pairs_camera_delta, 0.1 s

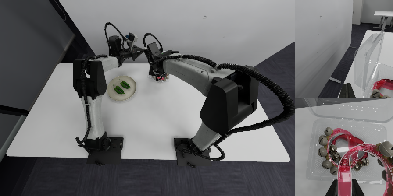R 74 -175 562, 13 -16 98, 99 12 -11, 19. L -31 -335 581, 93 -29 21, 35 86 -38, 0. Camera 568, -1 -39 -92

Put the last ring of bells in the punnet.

R: position x=+0 y=-4 z=-9 rotation rx=+1.1 ry=+1.5 rz=+0.9 grip=-5 | L: position x=+0 y=+0 z=+0 rotation rx=+0.1 ry=+0.0 rz=+0.0
